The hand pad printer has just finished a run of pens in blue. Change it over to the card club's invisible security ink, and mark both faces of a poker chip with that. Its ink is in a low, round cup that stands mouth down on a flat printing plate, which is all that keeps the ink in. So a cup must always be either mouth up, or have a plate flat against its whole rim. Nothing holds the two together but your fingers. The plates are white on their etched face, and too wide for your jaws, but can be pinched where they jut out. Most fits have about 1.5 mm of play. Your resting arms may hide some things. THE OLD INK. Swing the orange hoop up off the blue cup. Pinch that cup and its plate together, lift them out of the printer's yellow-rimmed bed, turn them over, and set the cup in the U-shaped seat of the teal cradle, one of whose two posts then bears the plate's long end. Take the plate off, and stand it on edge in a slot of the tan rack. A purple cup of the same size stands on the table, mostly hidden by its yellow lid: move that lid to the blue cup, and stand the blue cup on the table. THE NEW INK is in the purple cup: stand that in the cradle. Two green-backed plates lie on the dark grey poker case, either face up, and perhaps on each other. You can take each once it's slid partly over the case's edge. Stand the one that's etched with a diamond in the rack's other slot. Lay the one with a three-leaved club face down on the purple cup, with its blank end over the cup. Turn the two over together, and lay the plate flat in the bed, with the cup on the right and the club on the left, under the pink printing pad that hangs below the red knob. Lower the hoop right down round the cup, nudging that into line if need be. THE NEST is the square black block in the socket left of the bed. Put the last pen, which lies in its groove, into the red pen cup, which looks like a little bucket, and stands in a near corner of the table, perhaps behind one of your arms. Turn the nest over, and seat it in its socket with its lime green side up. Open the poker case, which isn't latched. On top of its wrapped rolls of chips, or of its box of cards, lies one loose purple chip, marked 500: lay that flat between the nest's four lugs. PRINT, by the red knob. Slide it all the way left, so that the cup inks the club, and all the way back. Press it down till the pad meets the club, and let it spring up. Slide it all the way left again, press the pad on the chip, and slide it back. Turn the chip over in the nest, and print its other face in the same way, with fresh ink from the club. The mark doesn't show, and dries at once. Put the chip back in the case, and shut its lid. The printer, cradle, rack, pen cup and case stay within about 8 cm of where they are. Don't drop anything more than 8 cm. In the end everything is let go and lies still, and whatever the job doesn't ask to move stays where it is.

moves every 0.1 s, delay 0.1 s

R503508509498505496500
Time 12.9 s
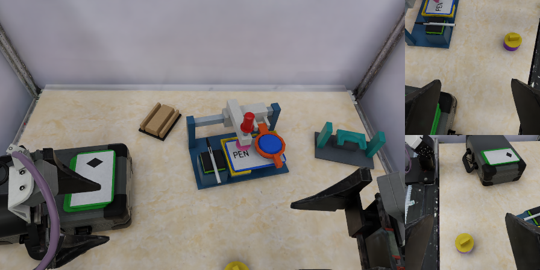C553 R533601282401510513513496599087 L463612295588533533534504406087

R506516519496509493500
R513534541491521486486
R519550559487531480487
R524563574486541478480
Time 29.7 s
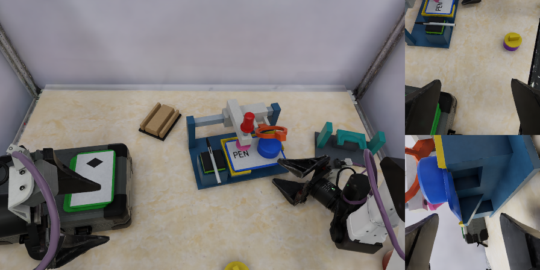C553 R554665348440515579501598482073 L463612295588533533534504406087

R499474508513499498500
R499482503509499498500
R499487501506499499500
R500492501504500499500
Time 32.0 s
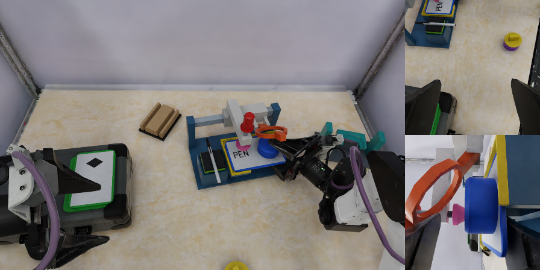C553 R546655358437500578501600501068 L463612295588533533534504406087

R502513502496502501500
R502512501496502501500
R502512501496502501500
R502512501496502501500
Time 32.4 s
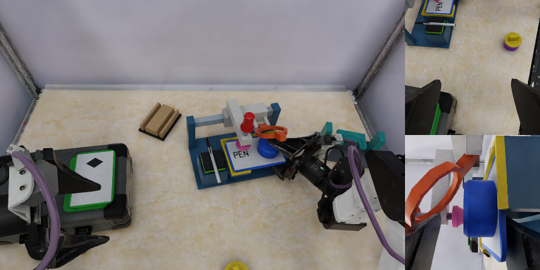C553 R546655359437500578500600501068 L463612295588533533534504406087

R502511501497502501460
R501508501498501501460
R501503500499501500460
R500500500500500500467
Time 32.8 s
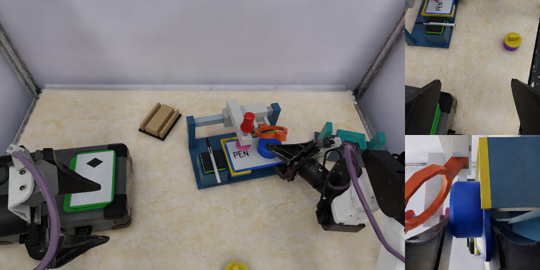C553 R547658359438501579500600498034 L463612295588533533534504406087

R500500500500500500467
R500500500500500500467
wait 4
R500497500
R500493500501500501490
R500490500
R500487500502500501490
R500487500
R500488500
R500488500
R500488500
R500488500
R500488500
R503488495
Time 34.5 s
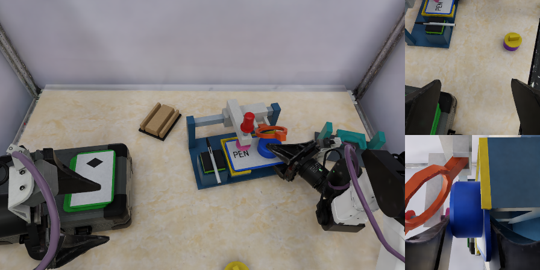C553 R547658359439501579499600498034 L463612295588533533534504406087

R506488491501500500490
R515491479499500498490
R523495469496500497490
R532496458493499495490
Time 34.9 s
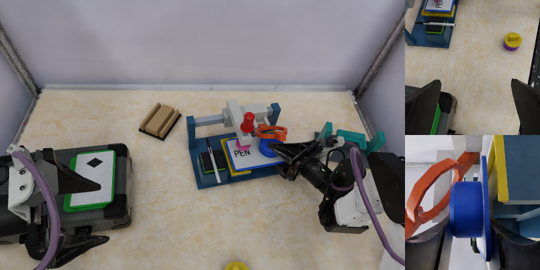C553 R548654356439501579499600498034 L463612295588533533534504406087

R538495452492499493490
R539490449492498486490
R537484449493498480490
R533478462496499463490
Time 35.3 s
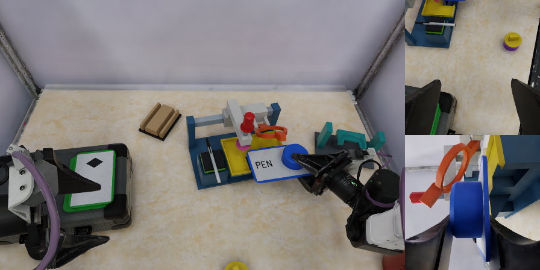C553 R561648345444509582507600494034 L463612295588533533534504406087

R529483472496500449490
R528495486493500436490
R536496496493501424490
R544494502496500412490
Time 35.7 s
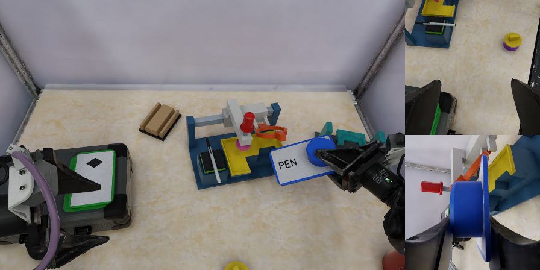C553 R570634340453521586543590501034 L463612295588533533534504406087

R547493503497496405490
R553503507497494404490
R558515511495494405490
R562524518496497407490
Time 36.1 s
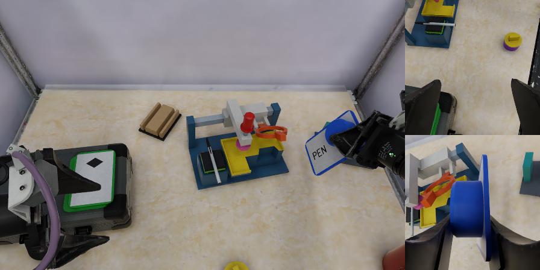C553 R580625345480540590594532506034 L463612295588533533534504406087

R563523525499498409490
R563521534502501410490
R563519539506504411490
R561520544506509412490
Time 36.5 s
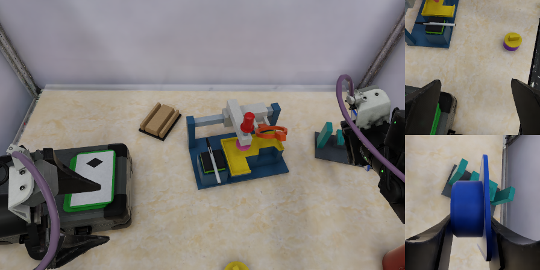C553 R594633351512543589588453511034 L463612295588533533534504406087

R559515547508514413490
R551508543510515423490
R543505538512515431490
R532510525512513447490
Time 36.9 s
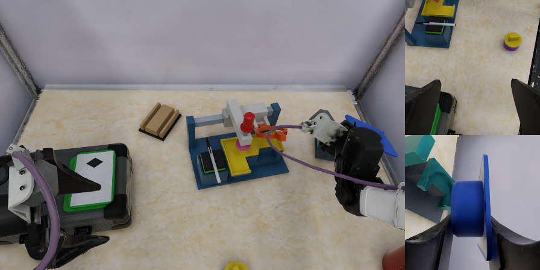C553 R606647363540527588539409510034 L463612295588533533534504406087

R522516516511511461490
R513505508511507475490
R507487504513504486490
R504483502510502493490
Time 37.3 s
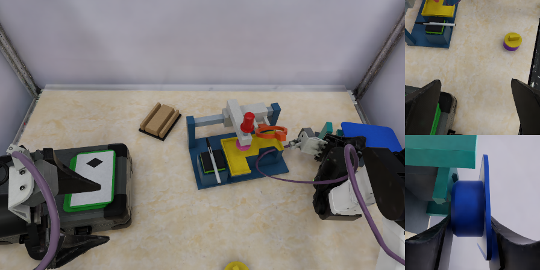C553 R612659368553509585505400507034 L463612295588533533534504406087

R503487503508502495490
R502495503504501496490
R501499503502501497490
R500502503
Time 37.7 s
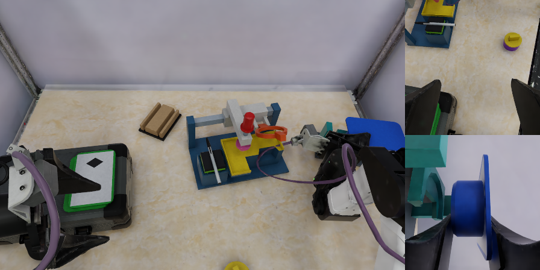C553 R613654368554500584502400499034 L463612295588533533534504406087

R500502503
R500502503
hold
R500497501
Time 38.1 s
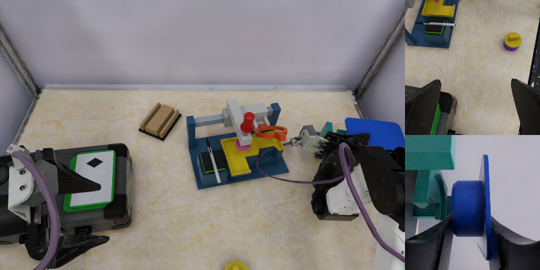C553 R613656368555501584501400500034 L463612295588533533534504406087

R500495501
R500495500
R500496500
R500496500
R499500500
R499504500501500501490
R499507500
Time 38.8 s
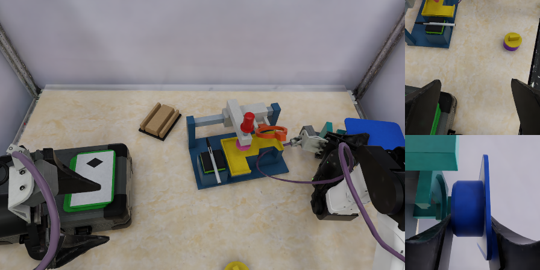C553 R613656368555501584500400501034 L463612295588533533534504406087

R499507500
R499505501501500501490
hold
R499496500503500501490
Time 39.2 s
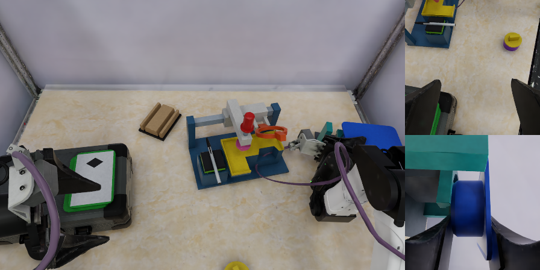C553 R613660368555503584500400504034 L463612295588533533534504406087

R499494500504500501490
R499495500503500501490
R499495500503500501490
R499495500503500501490
R500497500503500501490
R500500500503500501490
R500502500503500501490
R500504500503500501490
R500502500504500500490
R500502499503500500490
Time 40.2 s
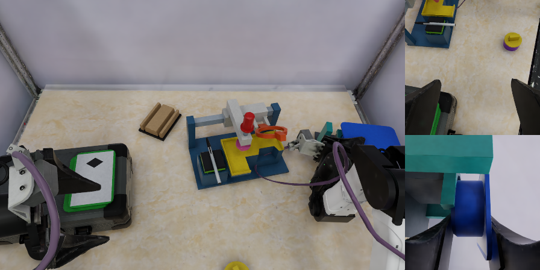C553 R613661369555503584501400503034 L463612295588533533534504406087

R500502499
R500502498
R500501498
R500501498
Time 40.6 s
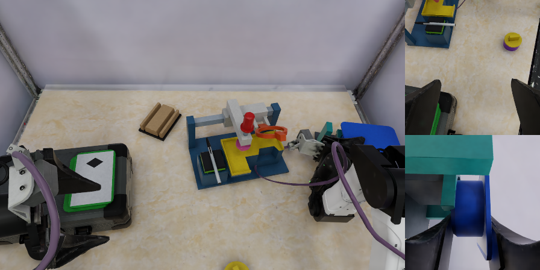C553 R613661369555502584501400502034 L463612295588533533534504406087

R500501498
hold
hold
hold
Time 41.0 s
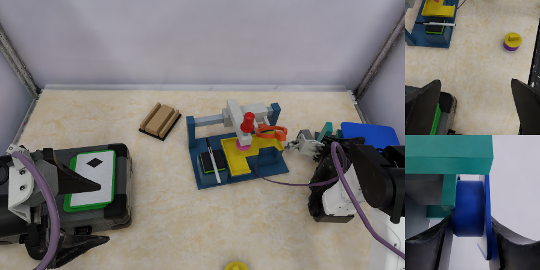C553 R613661369555501584501400501034 L463612295588533533534504406087

hold
hold
R500501499501500500531
R500501499501500500531
R500501499500500500530
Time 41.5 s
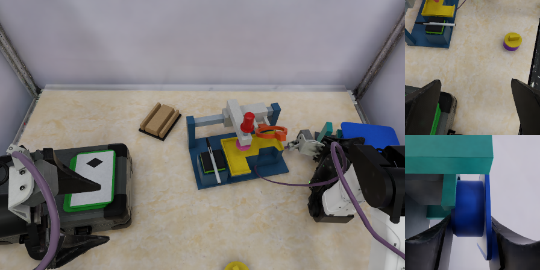C553 R613661369555501584501400501047 L463612295588533533534504406087

hold
R500497500
R500497500
R500497499
R499496495501501501500
R498496490501502501500
R496494480500504502495
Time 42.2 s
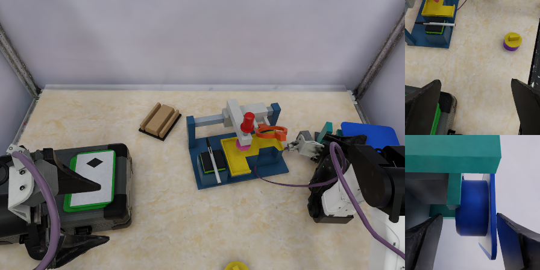C553 R613662368555502584501400502064 L463612295588533533534504406087

R496490472500506502495
R504482474502507502489
R512479479503506502492
R522479489504505500485
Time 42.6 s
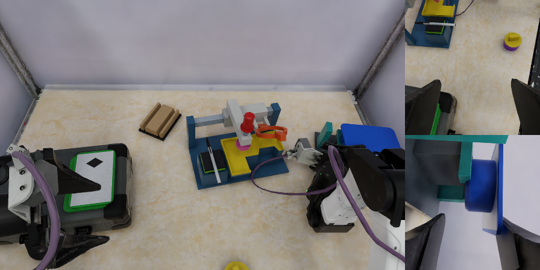C553 R611663361557506582503400506055 L463612295588533533534504406087

R526482495504504500490
R527486498503503499493
R522487500503501499500
R515486505503499498491
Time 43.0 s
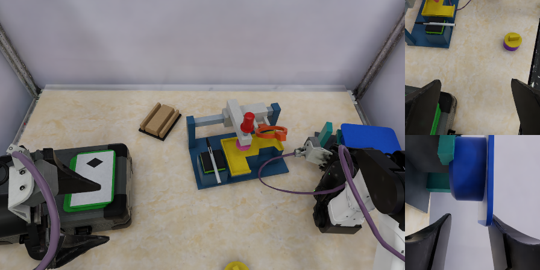C553 R617661359561505579503400504043 L463612295588533533534504406087

R511486508504498498491
R511485510504499498493
R513484511504499498500
R512485510504500498500
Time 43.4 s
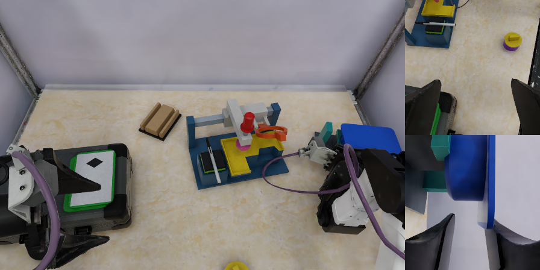C553 R619660360560505580503400503034 L463612295588533533534504406087

R511488510503499497500
R509490511503500497500
R507491510502499497500
R507493507
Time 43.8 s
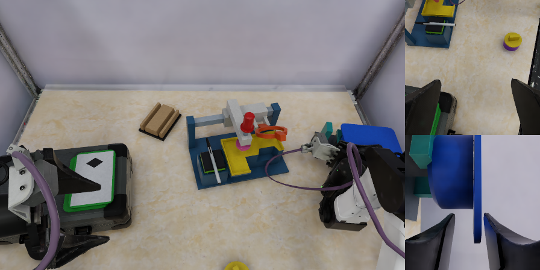C553 R621658362560502580503400500034 L463612295588533533534504406087

R506496504
R506497503
R506497503
R506497503
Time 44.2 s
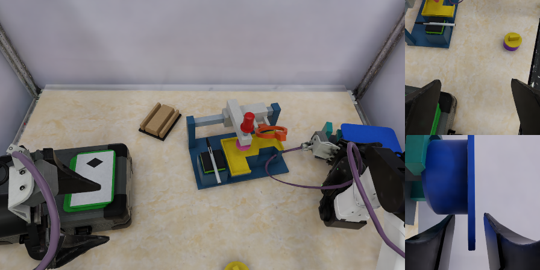C553 R621658362560501580503400500034 L463612295588533533534504406087

R506497503500500498466
R504497503500500499466
R501498502500500499478
hold
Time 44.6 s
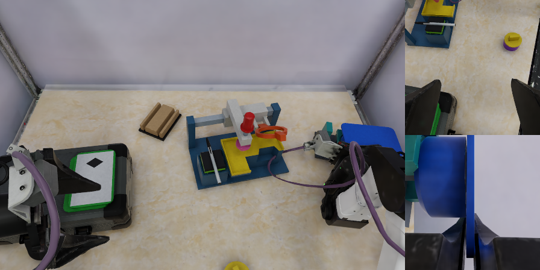C553 R622657363560500580501400500004 L463612295588533533534504406087

hold
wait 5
R500493500 L501500509494499498500
R500488500 L501500518487497495500
R495471503501499501497 L503500540471494490485
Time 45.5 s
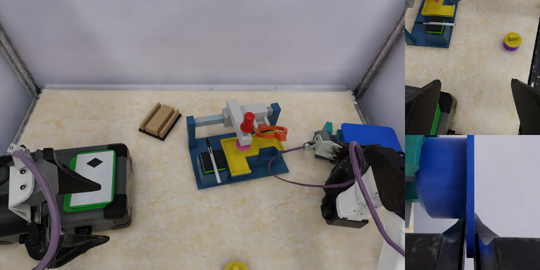C553 R622657363560501580501400500004 L463612296588534532534502406087

R489454506 L504495558460491485485
R474434513501496502497 L505490572452488481478
R459431520498494503497 L505489576447487480488
R445446525490491504497 L506486573445486479480
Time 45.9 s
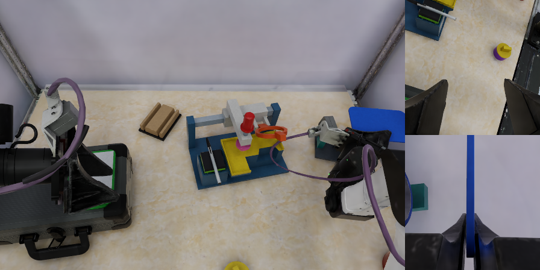C553 R619638365559488580500401486004 L463617314589537526540458419066

R439462527483490505497 L507480571445486478488
R438476524478490505497 L508481569444486479481
R437481521476491504497 L508483568442487479489
R433482518477490503497 L514486555451489482487
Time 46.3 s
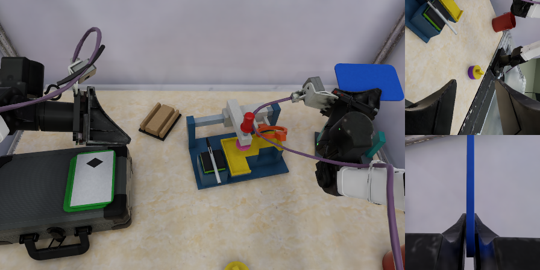C553 R600611372548481586505403476004 L465617338592533521539417460044

R430482515478489502497 L520488541459492485494
R425487510478488501497 L523489519474495489500
R422489506479487500497 L524485511487498492500
R417497499480486500497 L519484504497501495500
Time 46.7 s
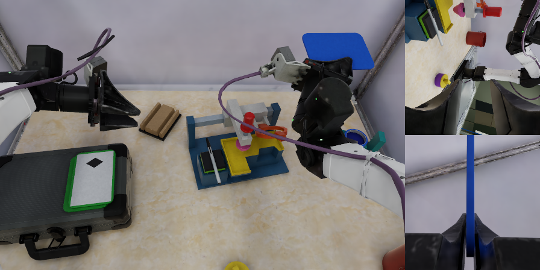C553 R576595378536484592513403477004 L468618352594529519530405500035

R415503494481486499497 L512487501500501496500
R414516486482485499497 L505491500501501497500
R413526482483485498497 L502492500
R415543477483485497497 L502493499
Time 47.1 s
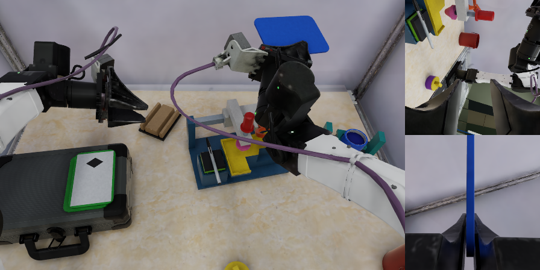C553 R548586376520485597523405480004 L471616353594528519527404503035

R416555474483486496497 L502494498
R420568471484486495497 L502494498
R425576467485487495497 L502495498
R435586463486489494497 L502496498
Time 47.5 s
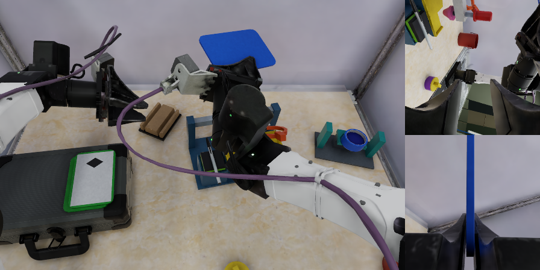C553 R521592367503487599531406487004 L472616353595526519526404502035

R442590462487490494497 L501497498
R458580468488493493497 L501498498
R472567474489495492497 L501498498
R489547485490499492497
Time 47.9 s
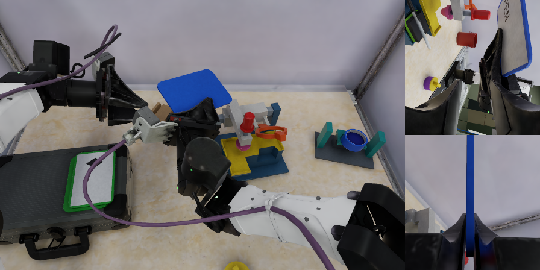C553 R502610356490490599534406494004 L472615353595525518525403502035

R499534492491501491497
R502530496490501490497
R500532496489500488497
R499535497488500486497
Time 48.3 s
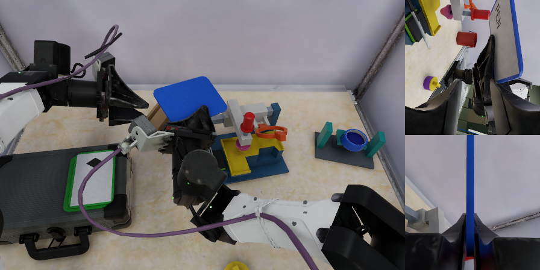C553 R501612354491487599539408492004 L472615353595525518525403502035

R499535497488499485497
R499534497488499485497
R498531497489499486497
R497525498490499487497
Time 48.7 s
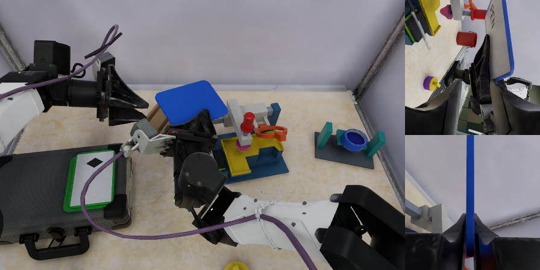C553 R501615353491490599538408494004 L472615353595525518525403501035

R497519499491499489497
R498516500493500490497
R499513500494500491497 L500502500
R500509500496500493497 L499502501
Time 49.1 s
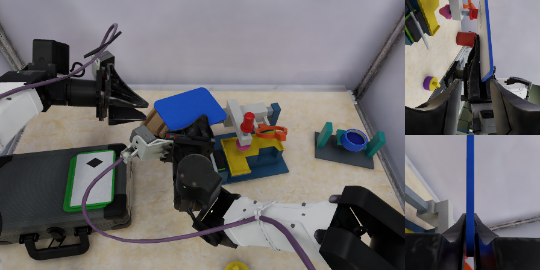C553 R501619353490495599532405499004 L472614353595525518525403501035

R499506500497500495497 L499502501
R500503500498500497497 L500502501
L500502500
R500498500 L500502501
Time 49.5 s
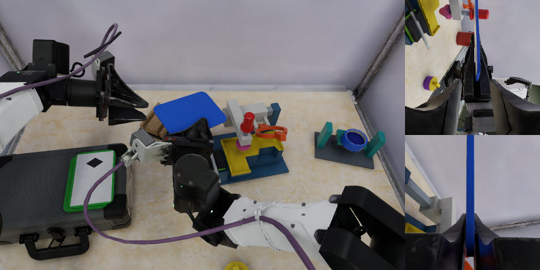C553 R500621353490499599527404502004 L472614353595525518525403501035

R500496500 L500502501
R500495501
R500495501
R500495500
R500495500
R500496500
R500496501
R500496500 L504503501
R500496500 L507505501
R500496500 L517507502
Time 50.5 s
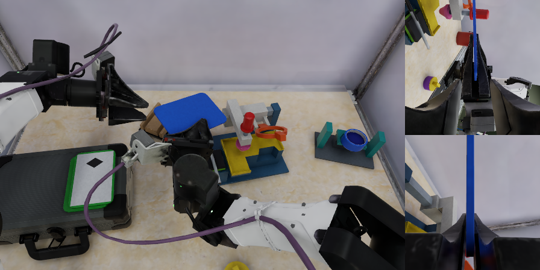C553 R500622353490500599526404503004 L472615353595525518525403501035

R500496500 L522507503
R500496500 L520504505
R500496500 L518502507
R500496500 L514500509502497501500
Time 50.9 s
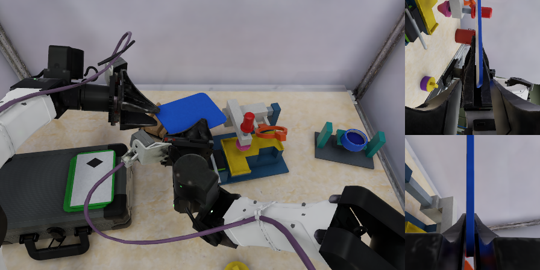C553 R500622353490500599527404502004 L479617351596525515525403503035

R500497500 L512501508502497501500
R500497500 L511502507502497501500
R500497500 L510503507501498501500
R500498500 L507503507501497501500
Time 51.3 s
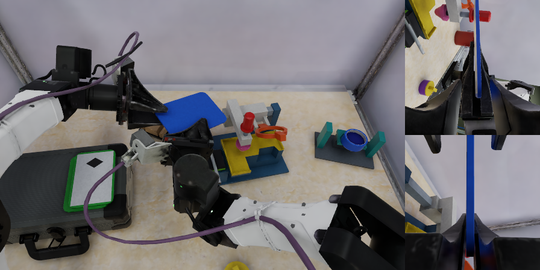C553 R500621353490499599527404502004 L482617352596525515525403502035

R500498500 L507502507502498501500
L508503508502497501500
L508504507
L506504507
